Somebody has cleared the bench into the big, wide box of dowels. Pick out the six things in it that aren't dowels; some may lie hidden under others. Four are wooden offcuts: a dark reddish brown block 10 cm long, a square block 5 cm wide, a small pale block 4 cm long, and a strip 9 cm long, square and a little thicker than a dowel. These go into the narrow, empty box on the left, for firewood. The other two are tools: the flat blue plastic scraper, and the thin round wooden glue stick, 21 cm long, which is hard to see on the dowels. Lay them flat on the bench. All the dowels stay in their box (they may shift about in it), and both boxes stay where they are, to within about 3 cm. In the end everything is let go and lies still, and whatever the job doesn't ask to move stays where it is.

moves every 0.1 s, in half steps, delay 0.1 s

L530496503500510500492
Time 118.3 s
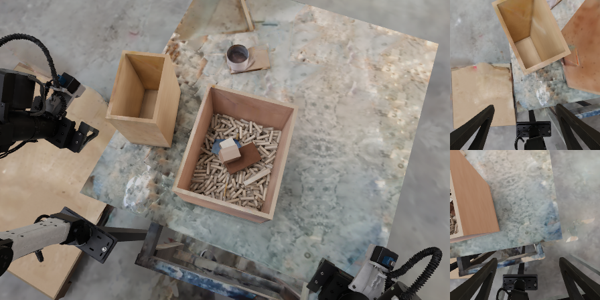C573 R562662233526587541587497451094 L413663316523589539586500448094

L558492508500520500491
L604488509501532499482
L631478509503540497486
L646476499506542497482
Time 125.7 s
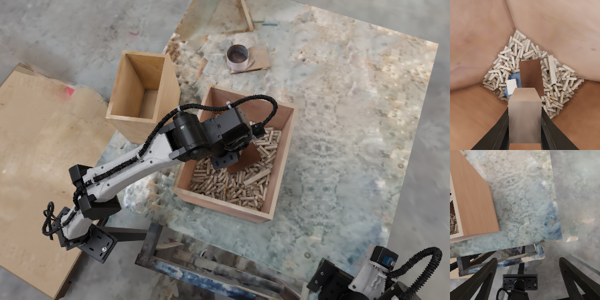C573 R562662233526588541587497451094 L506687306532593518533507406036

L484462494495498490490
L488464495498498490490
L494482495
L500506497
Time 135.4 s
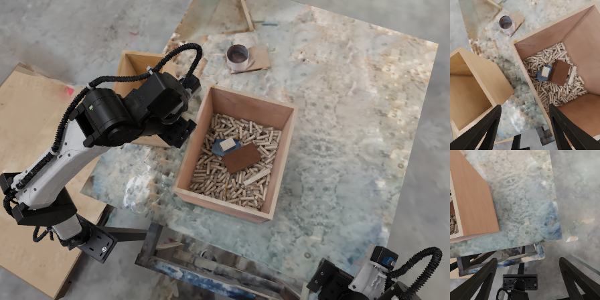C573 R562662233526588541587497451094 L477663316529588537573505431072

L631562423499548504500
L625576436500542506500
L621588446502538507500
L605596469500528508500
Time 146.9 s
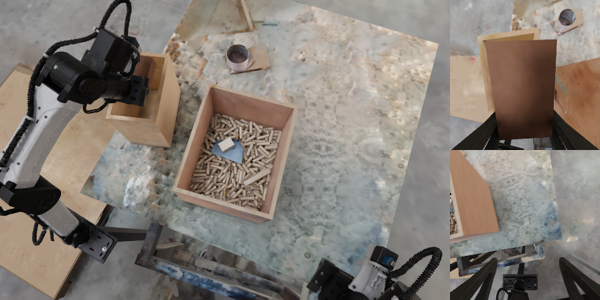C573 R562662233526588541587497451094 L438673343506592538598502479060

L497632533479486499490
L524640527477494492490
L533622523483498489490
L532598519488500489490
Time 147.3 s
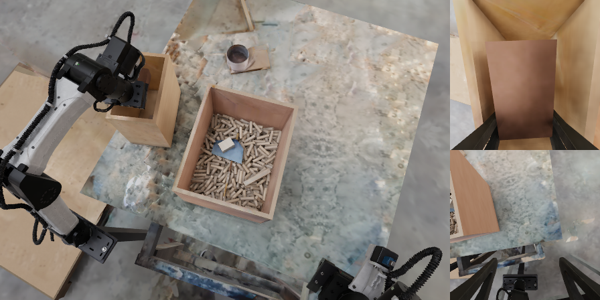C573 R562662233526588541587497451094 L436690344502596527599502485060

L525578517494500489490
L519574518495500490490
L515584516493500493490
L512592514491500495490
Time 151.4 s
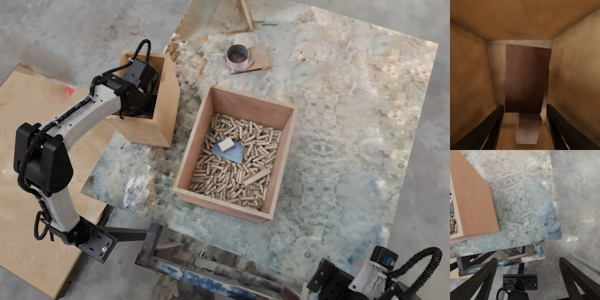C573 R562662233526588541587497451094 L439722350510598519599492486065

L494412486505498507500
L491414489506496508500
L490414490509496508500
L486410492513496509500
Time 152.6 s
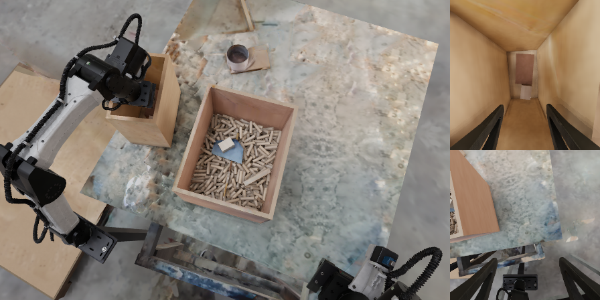C573 R562662233526588541587497451094 L440690347506595530598499483065

L549328477544526497500
L589358463538540491493
L613392455531548488493
L628430450524552489491
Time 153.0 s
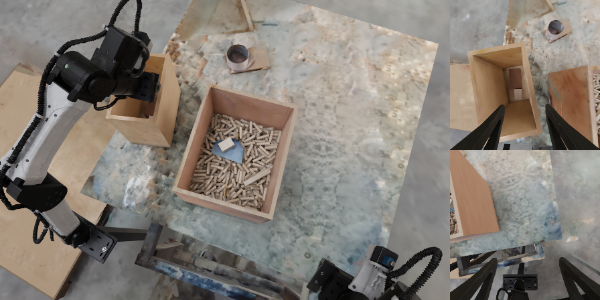C573 R562662233526588541587497451094 L452666344518587546594498467060

L638454451518554489495
L648486455512554492500
L658512459508554494500
L657540460504552498500
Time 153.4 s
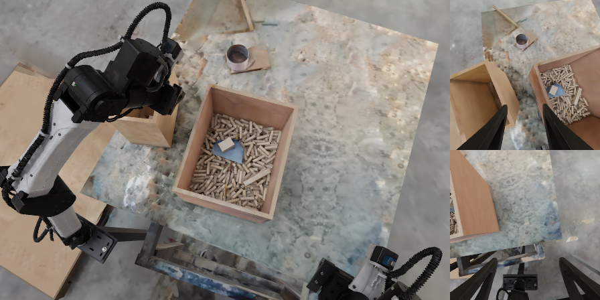C573 R562662233526588541587497451094 L472658334535581546581498441054

L657548460504552498500
L648562460503548497500
L641574462501546499500
L618600470495538506500
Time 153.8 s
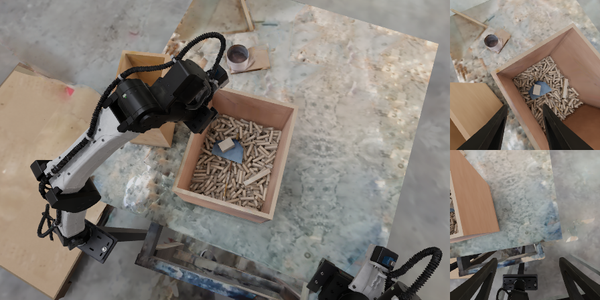C573 R562662233526588541587497451094 L494667325543584534563499422054

L601626479491530513500
L568632492488520519500
L537628499487512520500
L517598502489506517500
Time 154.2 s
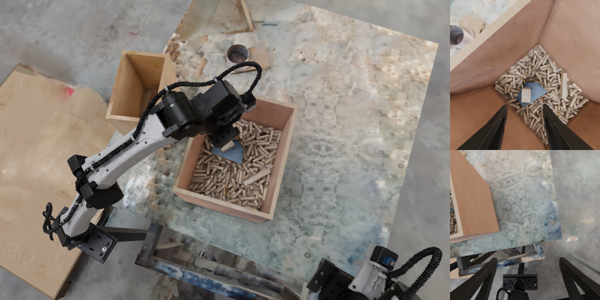C573 R562662233526588541587497451094 L505687321538590521551499414054

L504578501489504515500
L506560503493502510500
L504550501495502509500
L504540501495502506500
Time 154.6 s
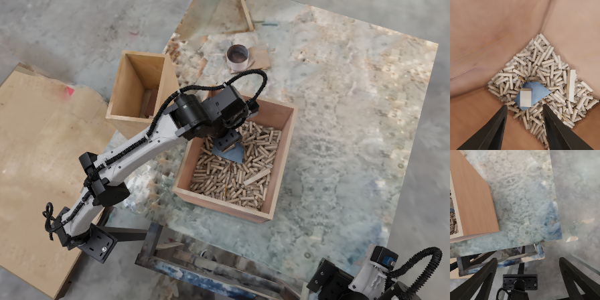C573 R562662233526588541587497451094 L506695320533593517550499413054

L507534504
L507532504
L509532503
L509530503
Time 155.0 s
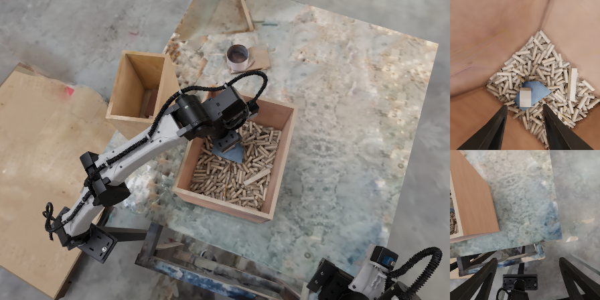C573 R562662233526588541587497451094 L506697320532593516549498413054

L506518503
L506504503
L503494503
L503494503
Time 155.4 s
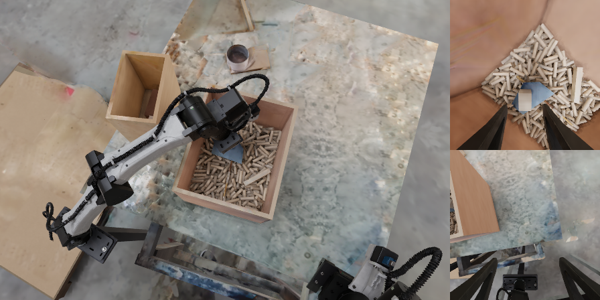C573 R562662233526588541587497451094 L506700320530594515549498413054

L504494501
L504494501
L501496501
L500496503
L501496501
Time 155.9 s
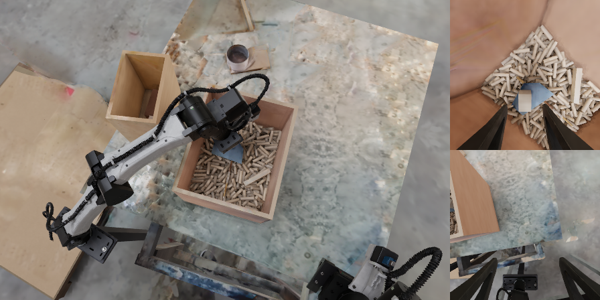C573 R562662233526588541587497451094 L507700320531594515549498413054

L500496500
L499496499
L497518497496500504500
L497542494492502509500
L493562490489502515500
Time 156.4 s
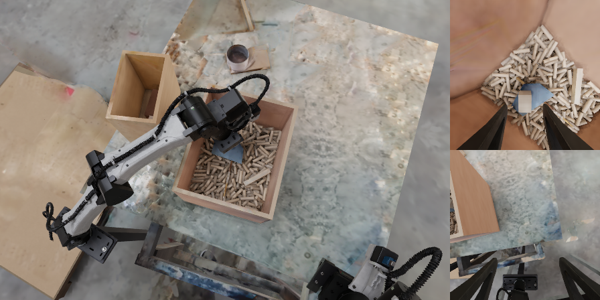C573 R562662233526588541587497451094 L507701320531594515549497413054

L487582488485502519500
L483586487484502520500
L483574487485502519500
L485552489488502513500
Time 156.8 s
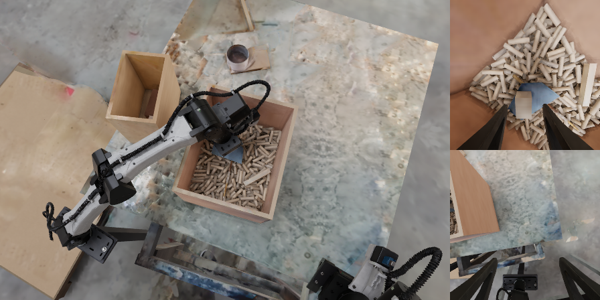C573 R562662233526588541587497451094 L506709319525596509548496413054

L485540489489500512500
L484532491490500510500
L486530492493500510500
L484528494493500510500
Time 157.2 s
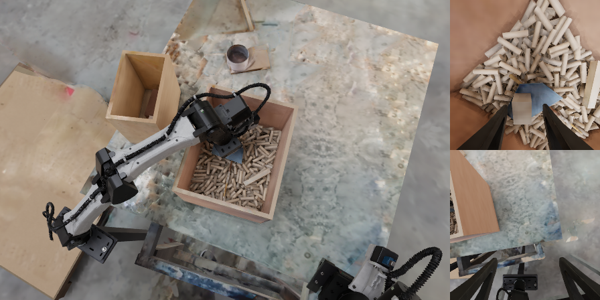C573 R562662233526588541587497451094 L505712318524597507548495412054

L486526495495500509500
L488522495495500509500
L490520496496500507500
L491514497496500504500
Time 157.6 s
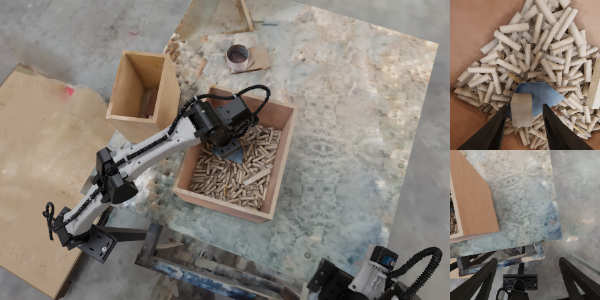C573 R562662233526588541587497451094 L505714317522597506548495412054

L491510497
L491508497
L493504499
L494502500
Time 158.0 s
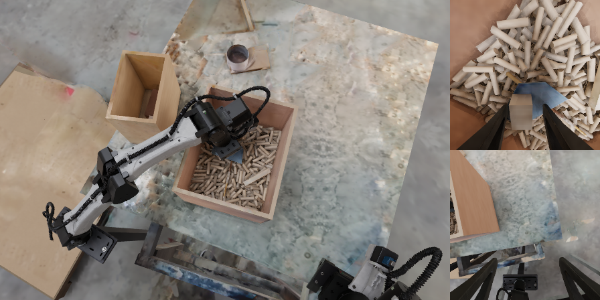C573 R562662233526588541587497451094 L504715317521598505548494412054

L494502500
hold
hold
hold
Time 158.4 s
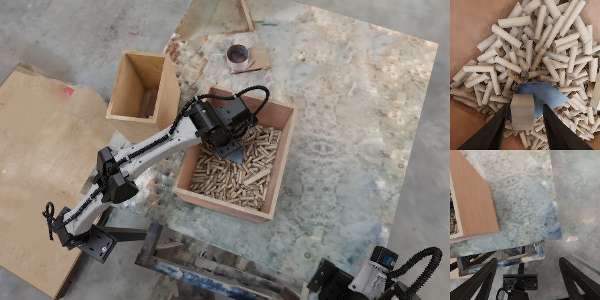C573 R562662233526588541587497451094 L504715317520598505548494412054

hold
hold
L500498500500500500460
L500498500500500500460
L500498500500500500465
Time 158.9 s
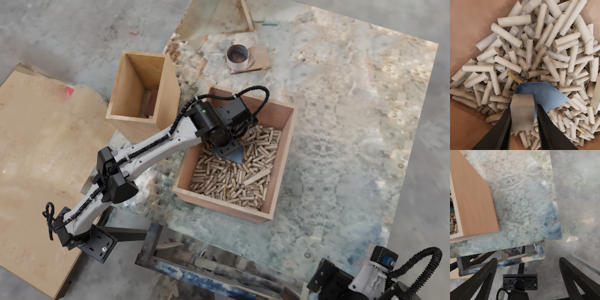C573 R562662233526588541587497451094 L504716317520598504548494412032

L500498500500500500472
L500498500500500500472
L500498500500500500472
L506488505504500498490
L509478511508498494490
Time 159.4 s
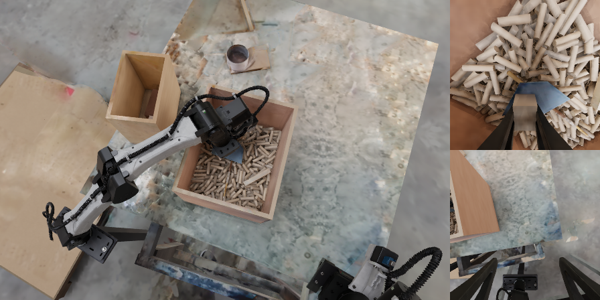C573 R562662233526588541587497451094 L504716317520598504548494412028

L522454515514498485490
L530432520520498478490
L536408520523498472490
L542384522528498466490
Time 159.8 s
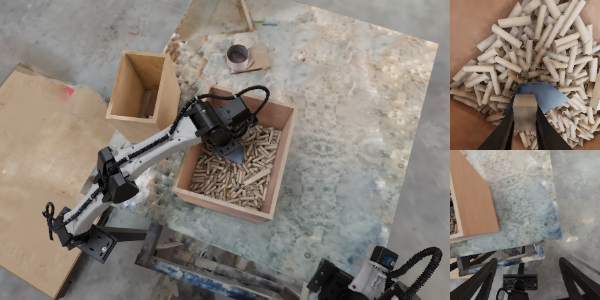C573 R562662233526588541587497451094 L504715318521598505548494412028

L538386521527498468490
L532390521526496469490
L526398519523496472490
L523410516522496477490
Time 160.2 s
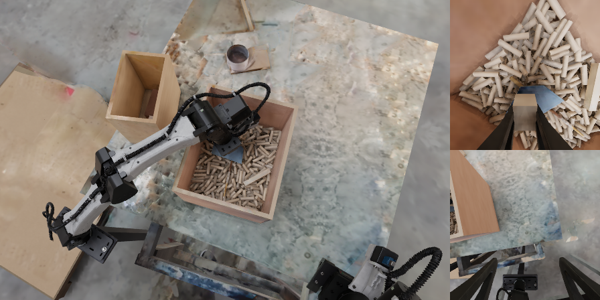C573 R562662233526588541587497451094 L506712319526596508548494412028

L519420515519496479490
L517426513518496481490
L515430511515496484490
L512446508512498487490
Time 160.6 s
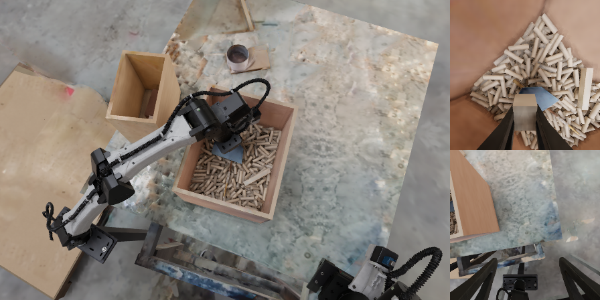C573 R562662233526588541587497451094 L508706320531594512548496412028

L509470503507498493490
L506492500
L503506500
L500508500
